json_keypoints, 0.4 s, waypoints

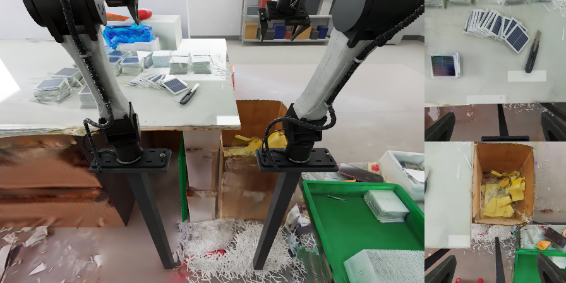R 281 -199 1045, 44 0 -90, 3 -100 1, 90. L 276 270 1091, 45 -2 -89, -1 -100 2, 94. Camera -413 4 1205, 77 0 -64, 0 -100 0
{"right": {"points": [227.7, -199.3, 1152.4, 279.0, -144.2, 1044.0, 282.4, -254.0, 1045.5]}, "left": {"points": [221.7, 272.8, 1197.6, 275.4, 212.8, 1091.9, 276.6, 326.8, 1089.4]}}

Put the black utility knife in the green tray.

{"right": {"points": [239.1, -117.0, 1100.5, 307.6, -71.0, 997.6, 295.4, -179.8, 999.1]}}
